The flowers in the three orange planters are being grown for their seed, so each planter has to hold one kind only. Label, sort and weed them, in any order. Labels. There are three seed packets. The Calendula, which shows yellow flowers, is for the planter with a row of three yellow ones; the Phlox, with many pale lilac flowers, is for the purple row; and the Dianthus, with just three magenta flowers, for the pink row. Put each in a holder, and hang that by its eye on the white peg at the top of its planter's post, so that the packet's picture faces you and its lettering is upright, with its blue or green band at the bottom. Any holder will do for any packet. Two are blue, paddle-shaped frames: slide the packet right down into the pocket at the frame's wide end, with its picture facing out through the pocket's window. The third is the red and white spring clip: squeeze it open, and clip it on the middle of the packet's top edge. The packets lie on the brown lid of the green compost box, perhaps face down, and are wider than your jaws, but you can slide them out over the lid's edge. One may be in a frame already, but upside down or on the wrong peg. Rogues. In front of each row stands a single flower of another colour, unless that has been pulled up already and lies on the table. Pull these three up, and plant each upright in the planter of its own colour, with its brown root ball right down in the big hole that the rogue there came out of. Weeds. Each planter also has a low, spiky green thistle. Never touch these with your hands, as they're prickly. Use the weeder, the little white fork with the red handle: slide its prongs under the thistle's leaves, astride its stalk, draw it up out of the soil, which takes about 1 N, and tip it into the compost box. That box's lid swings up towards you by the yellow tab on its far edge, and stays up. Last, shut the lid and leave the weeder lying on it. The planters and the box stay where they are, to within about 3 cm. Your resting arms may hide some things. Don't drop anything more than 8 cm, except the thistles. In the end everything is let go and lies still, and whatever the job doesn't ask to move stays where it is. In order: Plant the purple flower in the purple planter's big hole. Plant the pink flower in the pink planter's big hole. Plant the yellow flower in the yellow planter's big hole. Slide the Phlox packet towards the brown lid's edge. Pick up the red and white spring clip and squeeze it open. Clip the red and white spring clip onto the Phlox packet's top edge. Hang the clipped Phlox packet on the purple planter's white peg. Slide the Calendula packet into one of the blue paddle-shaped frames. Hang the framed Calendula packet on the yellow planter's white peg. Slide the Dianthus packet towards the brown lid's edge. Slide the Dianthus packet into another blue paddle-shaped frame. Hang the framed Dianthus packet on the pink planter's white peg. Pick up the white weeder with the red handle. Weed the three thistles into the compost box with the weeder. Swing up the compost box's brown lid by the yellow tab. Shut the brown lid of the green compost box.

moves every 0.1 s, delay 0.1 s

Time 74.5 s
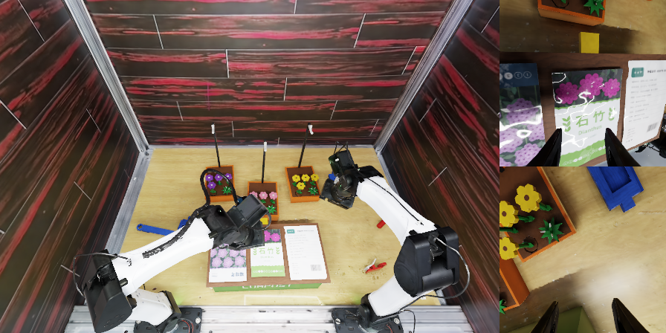C551 R577697366499595531591514461054 L511689324537590523592461502043

R523496464493514507500 L493507464495504492500
R525497463493516507500 L497503476497503492500
R524498462493516507500 L502500489499501493500
R521500463493515506500 L505500496500501494500
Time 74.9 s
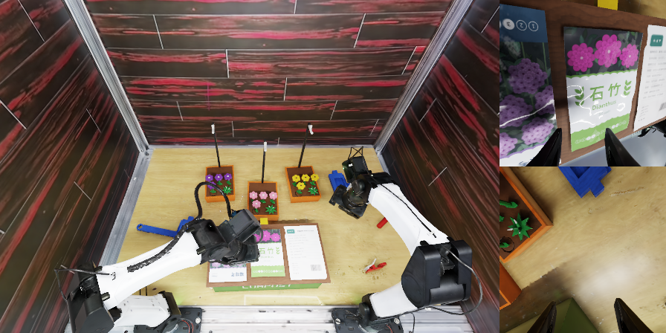C551 R587698356499597525582515445058 L507694314541590517591458502043

R522500462493515506500 L505498498500501495500
R522502462493516506500 L505495498500501495500
R520502464493515505500 L505492499501501495500
R520503463493516505500 L504492499501501495500
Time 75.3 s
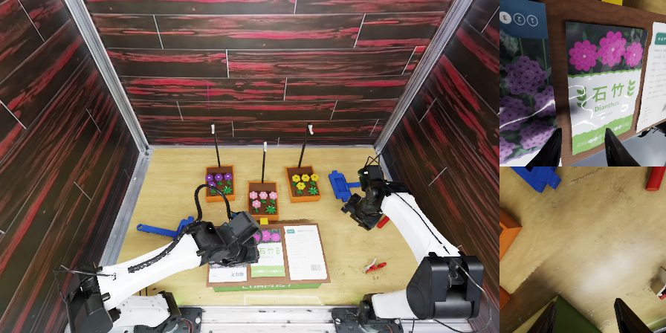C551 R594700348499598520572514432058 L507695314541590517591458502043

R520504463493516504500 L504493499501500496500
R518503466493515504500 L504493499500500496500
R519504465493515504500 L503494499500500496500
R521506464493516503500 L502495499
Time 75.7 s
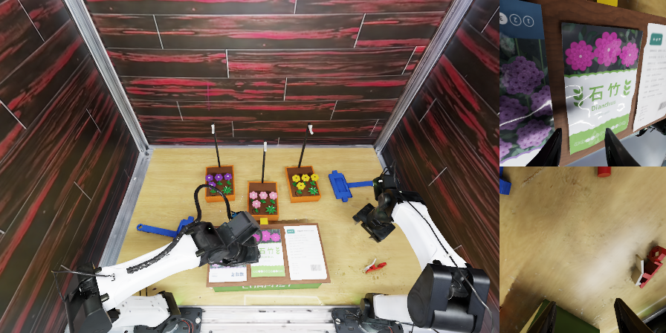C551 R602703339500599513560511421058 L508694314543589517590456502043

R517506467494514503500 L501497499
R517507467494515503500
R519508468495516502500
R517507471495515502500
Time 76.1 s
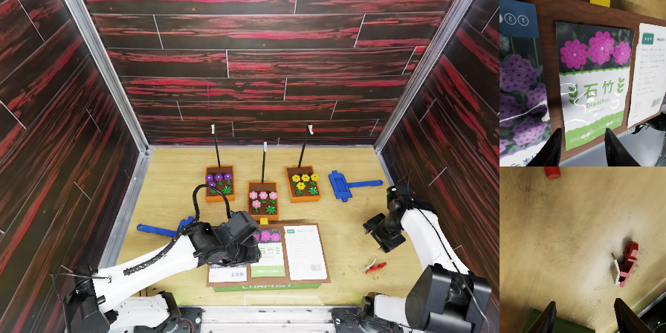C551 R610707331500600507546507411058 L508693314545588517589454501043

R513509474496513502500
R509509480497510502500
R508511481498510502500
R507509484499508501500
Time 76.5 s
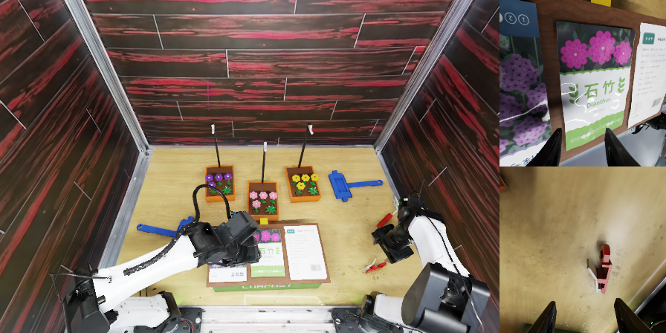C551 R615712323498600502533503405058 L508693313545588517589454502043

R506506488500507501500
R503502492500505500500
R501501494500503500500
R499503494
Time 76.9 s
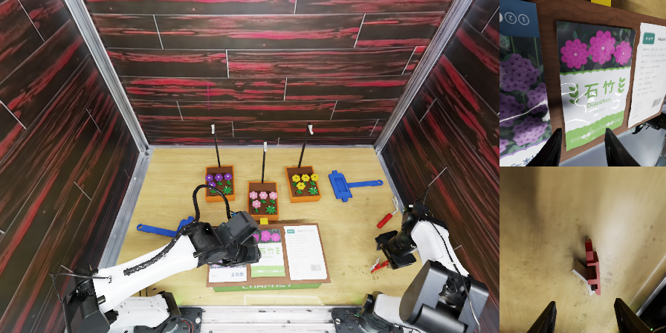C551 R617715321498600501526502403058 L508693313545588517589454502044

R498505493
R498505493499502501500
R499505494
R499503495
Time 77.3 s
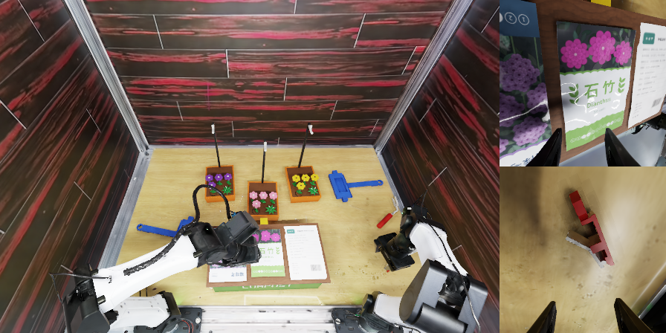C551 R617718320498600501526501403058 L508693313545588517589454502044

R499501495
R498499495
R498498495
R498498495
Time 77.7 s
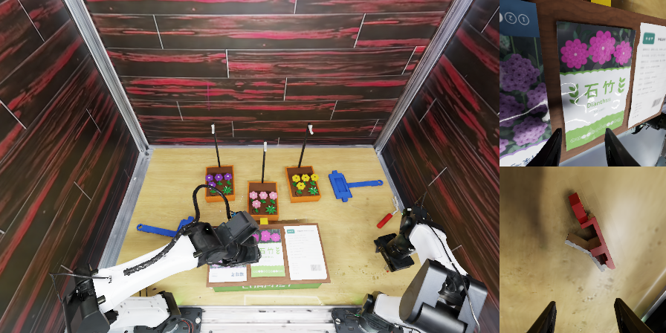C551 R617719320498600502525502403058 L508693313545588517589454502044

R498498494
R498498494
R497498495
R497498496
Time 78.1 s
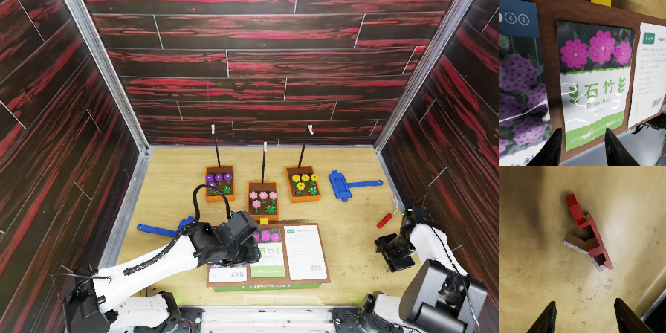C551 R618719319498600501525502403058 L508693313545588517589454502044

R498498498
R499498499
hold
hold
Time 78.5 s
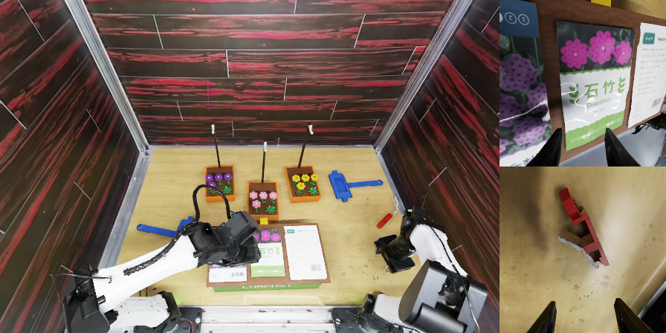C551 R617718318497600500524501403058 L508693313545588517589454502044

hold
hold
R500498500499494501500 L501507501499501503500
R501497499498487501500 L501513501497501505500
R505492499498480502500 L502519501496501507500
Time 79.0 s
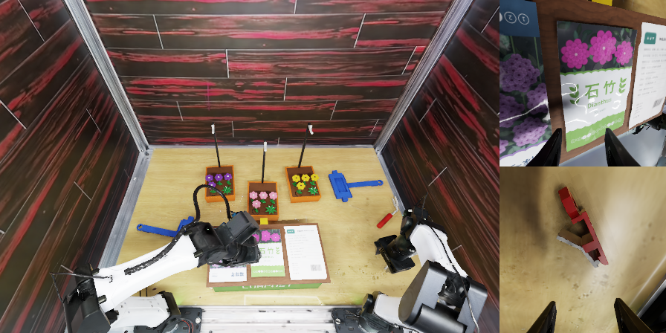C551 R617718317497600499527500404058 L508695314543589516590456502044

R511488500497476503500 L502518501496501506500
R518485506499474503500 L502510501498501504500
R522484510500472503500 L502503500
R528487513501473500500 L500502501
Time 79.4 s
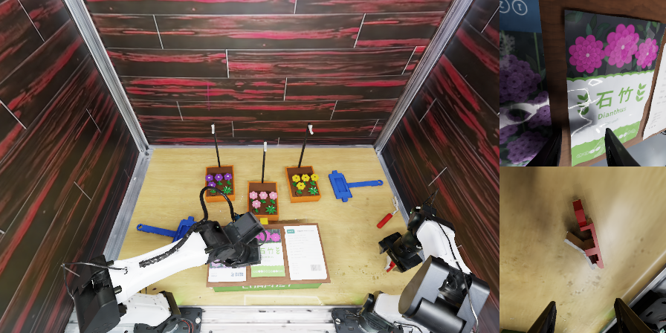C551 R621714318496600498542500409058 L508699314539591513592461503044

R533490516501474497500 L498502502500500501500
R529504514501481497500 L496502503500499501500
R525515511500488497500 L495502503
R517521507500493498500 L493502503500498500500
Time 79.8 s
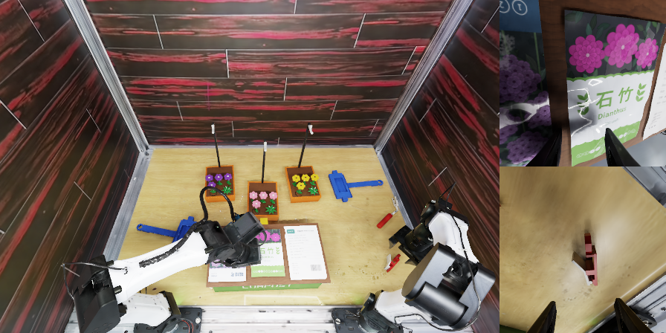C551 R629712322496600499558501419058 L508699314539591513592461503044

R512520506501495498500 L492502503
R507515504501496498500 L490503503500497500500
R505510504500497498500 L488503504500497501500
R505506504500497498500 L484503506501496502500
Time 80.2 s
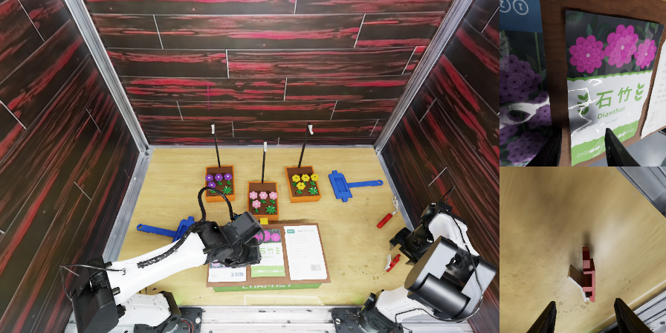C551 R632716323497600499560501420058 L508699314541590513591458504044

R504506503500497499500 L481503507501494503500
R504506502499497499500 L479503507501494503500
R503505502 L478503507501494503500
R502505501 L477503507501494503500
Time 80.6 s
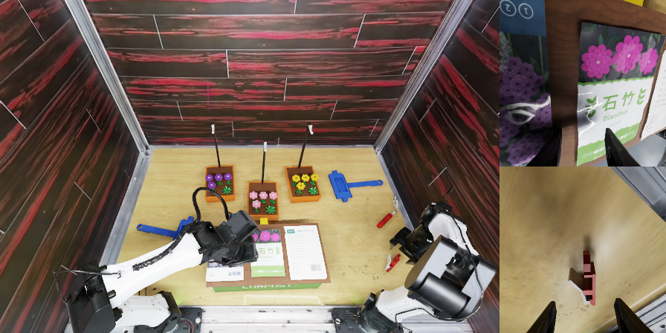C551 R632717323498600499561501421058 L505699316542590515590457508044

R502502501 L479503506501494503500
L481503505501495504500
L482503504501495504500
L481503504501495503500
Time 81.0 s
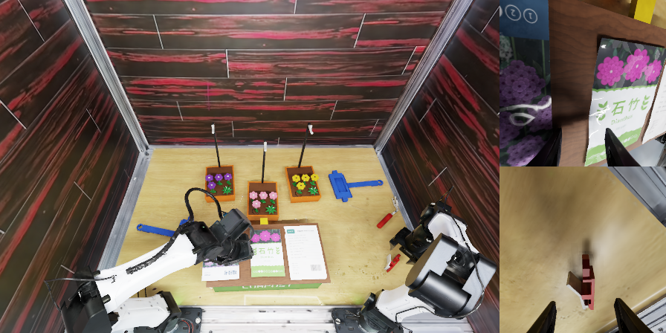C551 R633718323499600499562500422058 L503699317542589517589456512044

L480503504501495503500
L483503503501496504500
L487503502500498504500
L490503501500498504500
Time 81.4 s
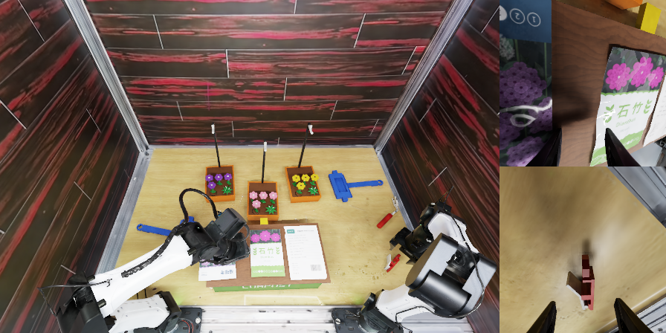C551 R633718323499600499562500422058 L500699318542589519588455514044

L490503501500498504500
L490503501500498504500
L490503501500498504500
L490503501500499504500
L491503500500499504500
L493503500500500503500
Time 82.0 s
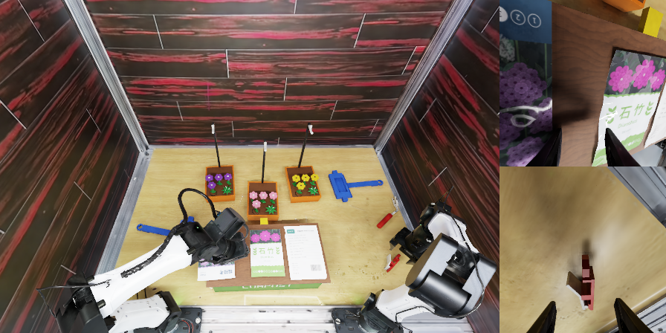C551 R633718323499600499562500422058 L499699318541589520589456515044

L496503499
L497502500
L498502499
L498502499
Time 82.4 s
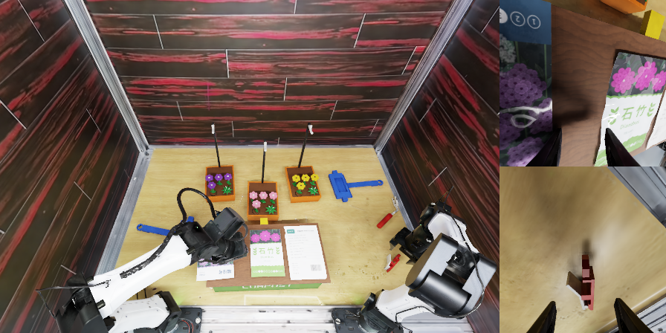C551 R633718323499600499562500422058 L498699319540589520589457515044

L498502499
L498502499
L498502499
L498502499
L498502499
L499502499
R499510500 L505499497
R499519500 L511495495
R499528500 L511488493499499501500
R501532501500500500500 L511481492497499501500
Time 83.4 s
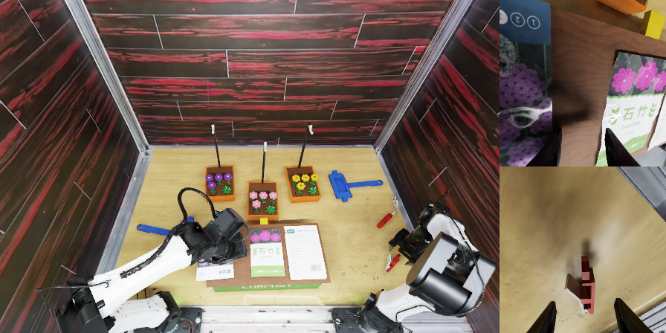C551 R633721323497600497562499422058 L498699318538590521590459515044

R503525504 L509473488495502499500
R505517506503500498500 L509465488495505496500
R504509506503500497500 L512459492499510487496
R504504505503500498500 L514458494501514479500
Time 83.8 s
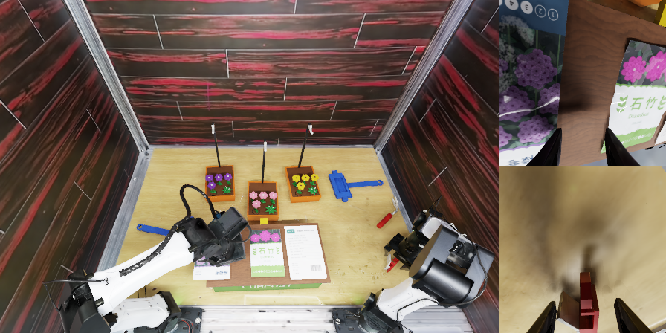C551 R632728322496600496562499422058 L495695315530594516593467516043

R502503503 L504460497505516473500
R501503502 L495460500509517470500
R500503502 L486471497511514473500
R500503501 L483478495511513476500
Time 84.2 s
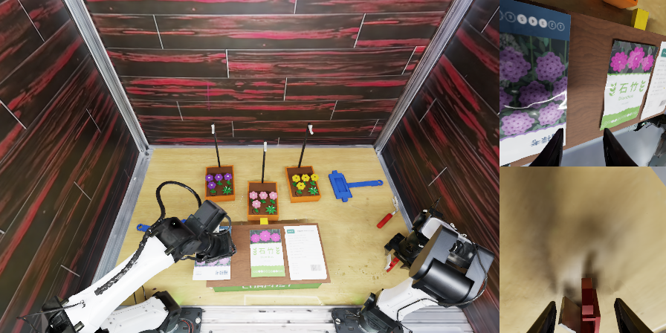C551 R633728323497600497562499422058 L488688315545588517588453510040

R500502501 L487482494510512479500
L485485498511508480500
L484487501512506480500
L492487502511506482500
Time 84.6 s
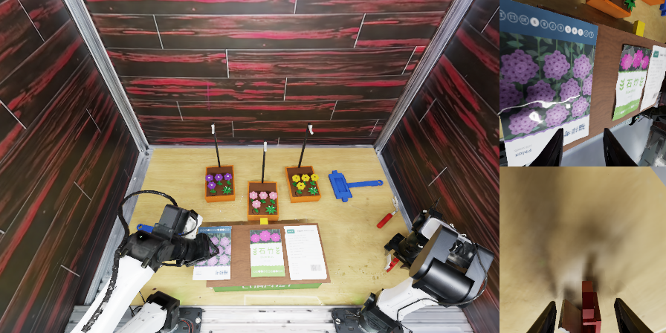C551 R633729323498600498562500422058 L474690314556580523580441510040

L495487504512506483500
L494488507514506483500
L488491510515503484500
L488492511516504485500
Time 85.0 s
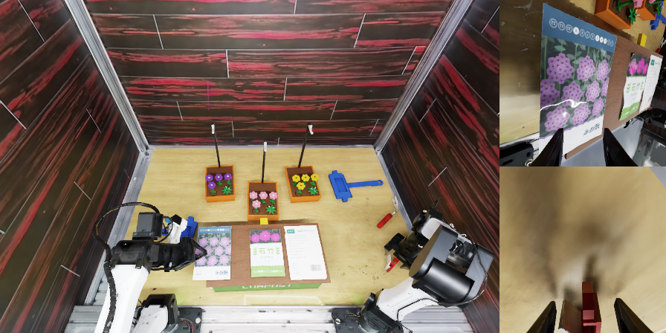C551 R633729323498600498562500422058 L466692315561574529573434515040

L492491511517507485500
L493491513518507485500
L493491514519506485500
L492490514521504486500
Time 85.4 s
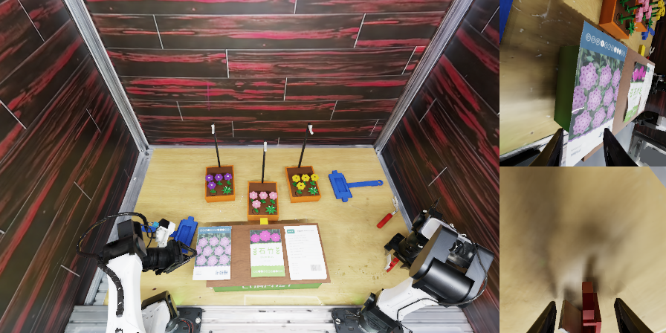C551 R633729323498600498562500422058 L461696315567567531567427514040

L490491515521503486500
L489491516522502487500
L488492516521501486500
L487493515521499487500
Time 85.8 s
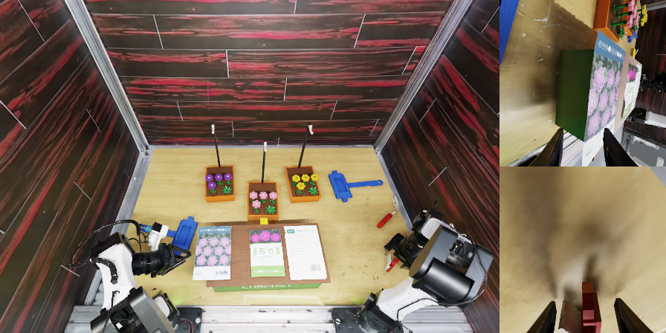C551 R633729323498600498562500422058 L456699316575556535556418511040

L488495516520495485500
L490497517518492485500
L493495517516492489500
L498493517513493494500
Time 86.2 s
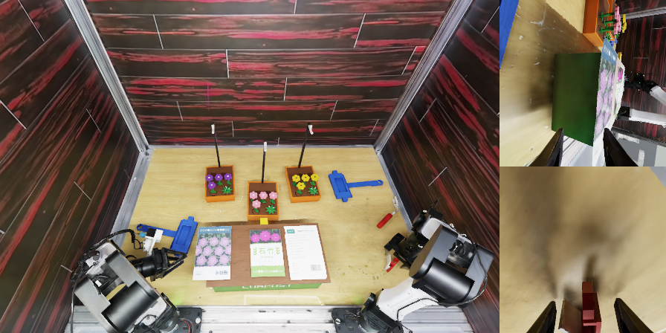C551 R633729323498600498562500422058 L454701316582541539541409508040

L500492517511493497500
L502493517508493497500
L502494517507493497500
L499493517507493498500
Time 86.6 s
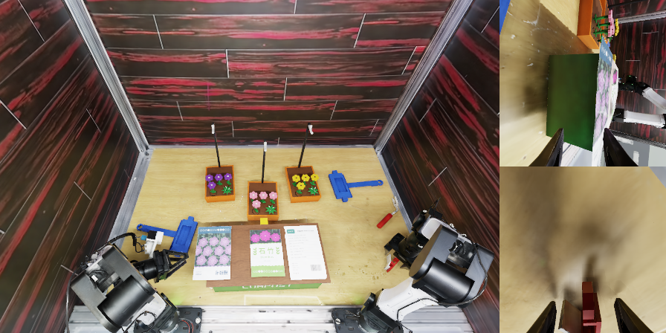C551 R633729323498600498562500422058 L456702316583536542537407507040

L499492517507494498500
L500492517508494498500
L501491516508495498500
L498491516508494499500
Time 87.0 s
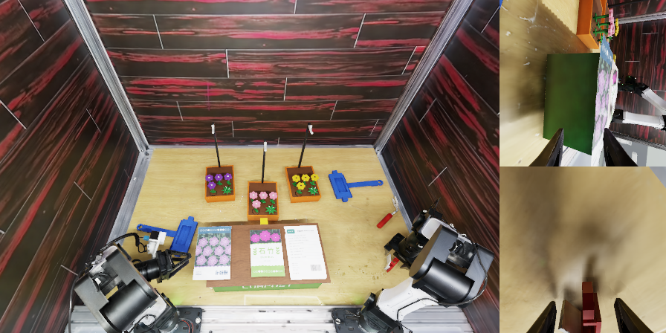C551 R633729323498600498562500422058 L458703316583536542536407508040

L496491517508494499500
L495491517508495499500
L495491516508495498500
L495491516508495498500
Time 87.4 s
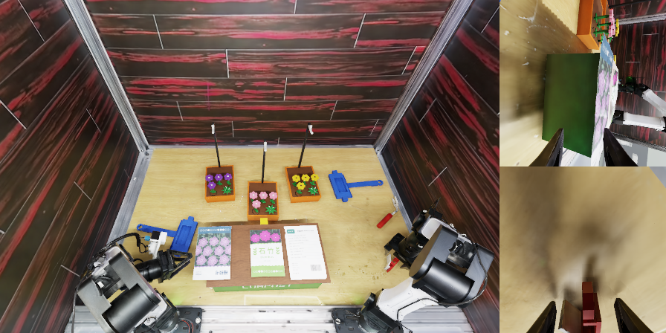C551 R633729323498600498562500422058 L458703316583536543536407508040

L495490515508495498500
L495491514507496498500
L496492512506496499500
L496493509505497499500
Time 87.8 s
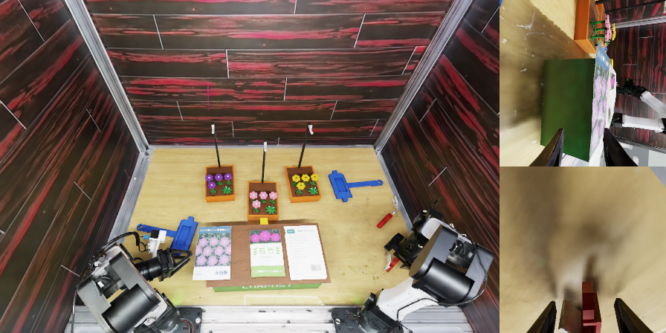C551 R633729323498600498562500422058 L458702318582534546535406506040

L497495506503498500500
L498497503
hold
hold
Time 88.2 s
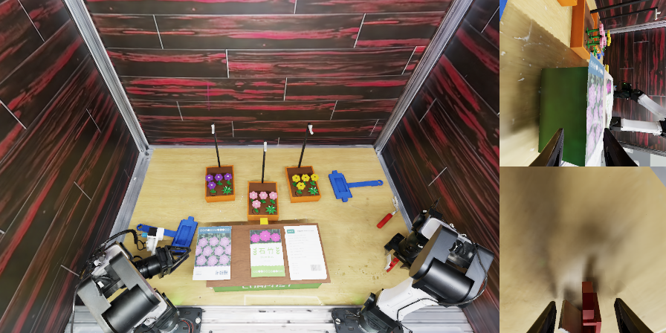C551 R633729323498600498562500422058 L457700320581531549534406504040

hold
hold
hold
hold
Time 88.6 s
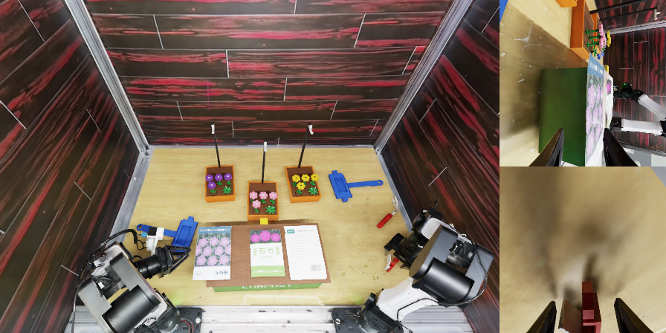C551 R633729323498600498562500422058 L457700320581531549534406503040

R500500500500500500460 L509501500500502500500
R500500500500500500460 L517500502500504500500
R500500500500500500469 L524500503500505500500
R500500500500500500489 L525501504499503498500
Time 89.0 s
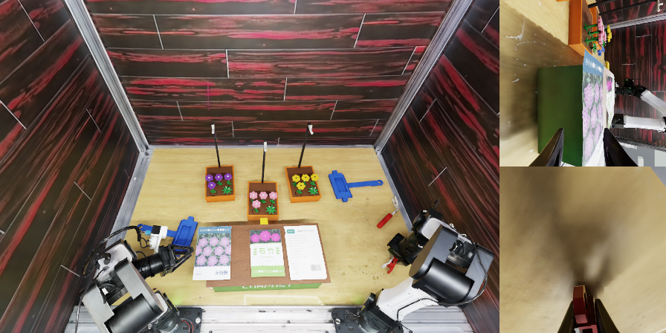C551 R633729323498600498562500422019 L460700320583533545537407500040

R500500500500500500490 L518502505497500496500
R500500500500500500490 L510502506497498495500
R500500500500500500490 L503503507497497495500
L501503504497497496500
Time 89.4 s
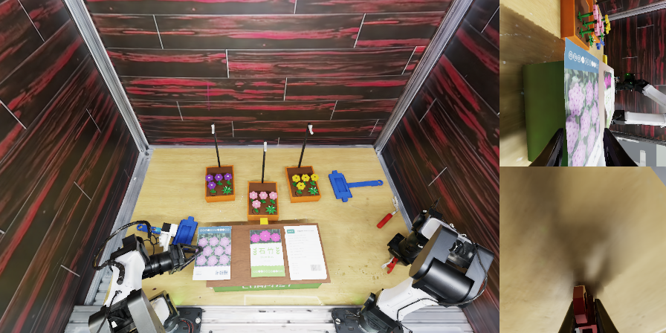C551 R633729323498600498562500422019 L466699321584533542537407498040

L501503502499498498500
L501502501
R500494500 L501503500
R500488500 L501503499
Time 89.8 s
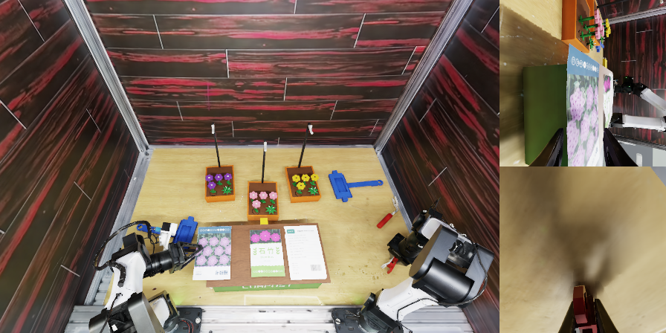C551 R633729323498600498562500422019 L466699322584533544536407500040

R500487500 L501503499
R501484501
R503482504
R504480505503500497490
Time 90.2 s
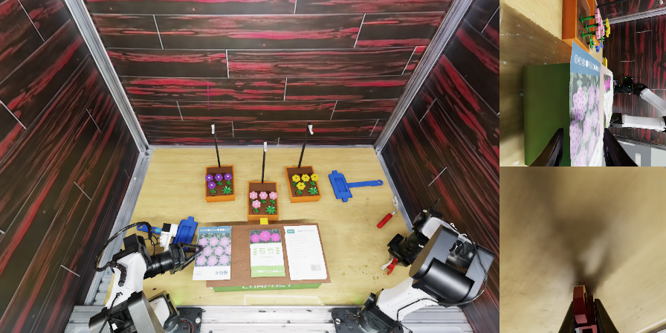C551 R632728322496600495562499422019 L466700321584532544535406501040

R505480506503500497490
R504481505503500497490
R503481504503500498490
R503483504503500498490
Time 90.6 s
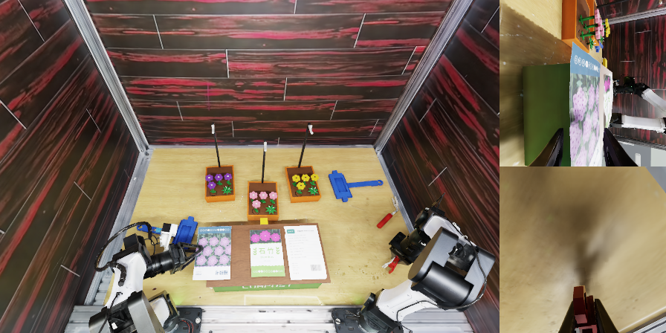C551 R632725322496600495562499422019 L466700322584531544535406501040

R504485505503500498490
R504488505503500497490
R504490505503500497490
R504490505503500497490
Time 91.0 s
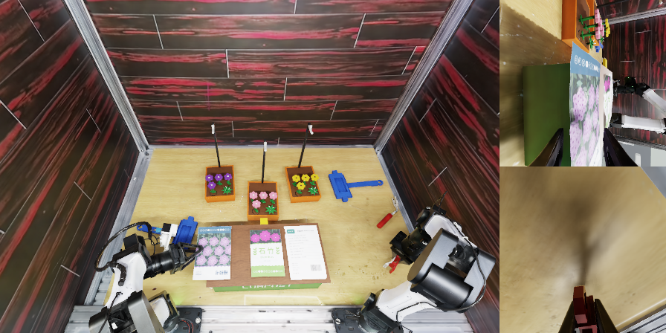C551 R632723322496600495562499422019 L466700322584531544535406501040

R504490505503500497490
R504491505503500498490
R503494504
R502498502
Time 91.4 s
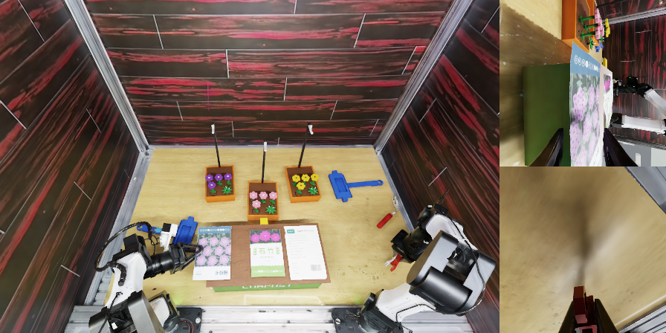C551 R633721323498600497562499422019 L466700322584531544535406500040

hold
hold
hold
R495499501502492502490 L500497500499500500487
R490496502505485503490 L500494500499500500487
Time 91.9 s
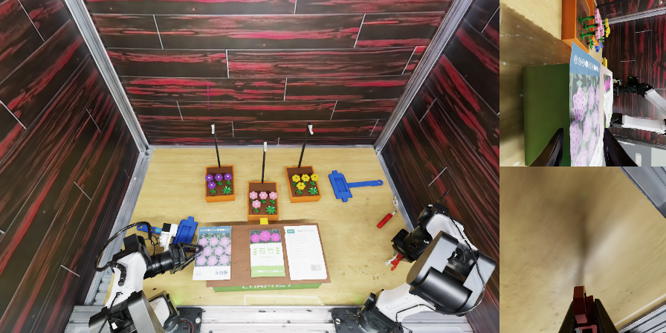C551 R633720323498600498563500422018 L466700321584531544535406500037

R484493502508479504490 L500491500499500500481
R480491502509475504490 L499488501500500500488
R475492500509473504490 L499485502501500500486
R473494499509472504490 L499484503502500501492
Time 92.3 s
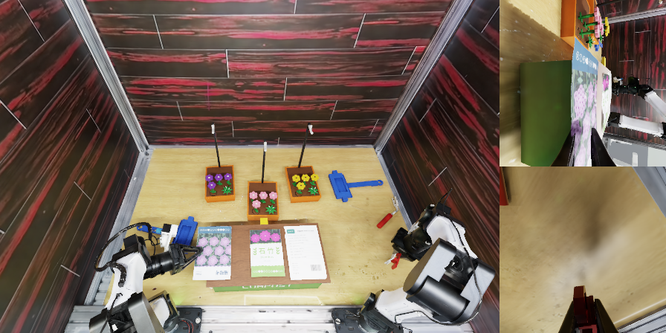C551 R630717325497600505574506433018 L467699321585531543534406502015

R473494499509472503490 L500484502502500501488
R473493499510473503490 L501483502502500501492
R473492500510473502490 L501488502
R472492500511473501490 L500492501
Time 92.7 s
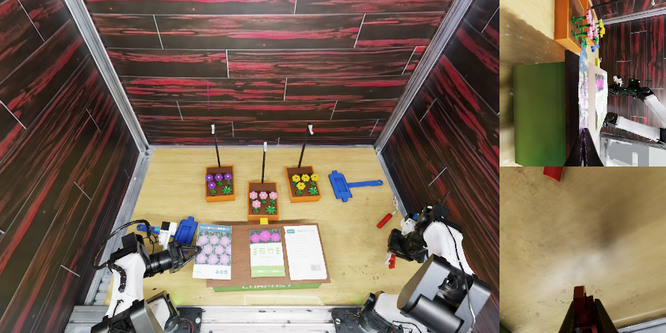C551 R624713325494599515588512455018 L467695321585530544534406500003

R471492501511473501490 L499490495498503501500
R471492501511473500490 L498485489499505502498
R471492501511473500490 L494481492499503502498
R470493501511473499490 L490480496499501502498
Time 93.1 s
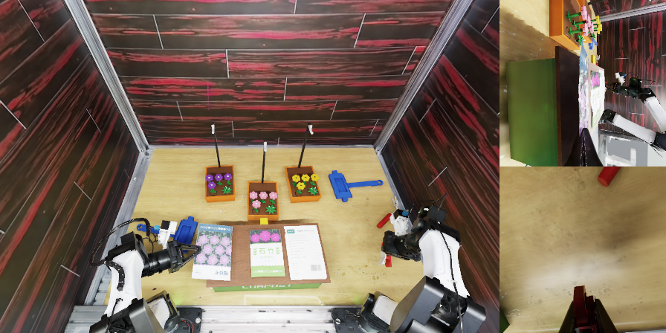C551 R617708325492597525597513479018 L467692320586530542533406500002

R470492501512474499490 L490480504499497502498
R469492502512474499490 L489481511499493502498
R470492502512475498490 L493483512500493504498
R469492502512475498490 L495484513502492506498
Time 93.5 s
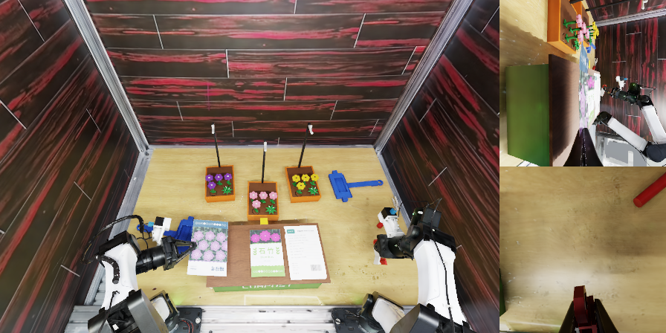C551 R609704326489593534599510504018 L464687321584530545533406501002

R469491502513476498490 L497485514504493507498
R469491502513476498490 L499486514505493508498
R469491502514476498490 L498487516505492509498
R468491502514477498490 L498487517506491509498
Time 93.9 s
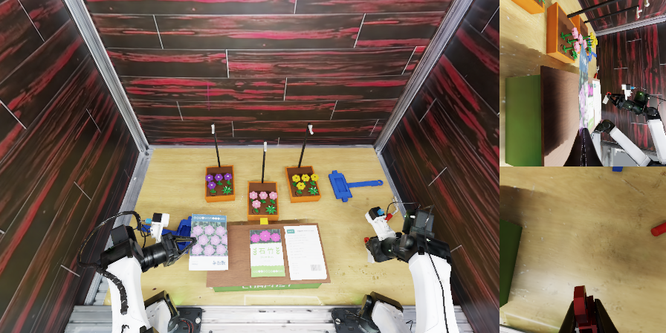C551 R600699326484589543596503528018 L465682323580532551539408497002

R469490502515477498490 L497486518508489508498
R469489503515477498490 L497484520509487507498
R470488504516477498490 L497476522513485506498
R469487506517477498490 L497468524517483504498
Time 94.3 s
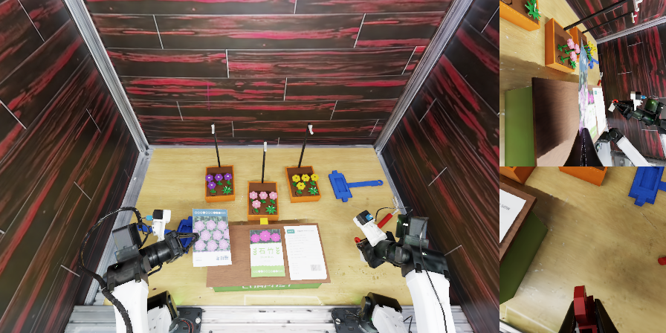C551 R589694324476582553586492551018 L468678325574532559547412490002

R469487506518478498490 L498459523521481501498
R469486506519478498490 L499453521523480499498
R469485506519478499490 L503448517524482495498
R469483506520478499490 L505445514525483492498
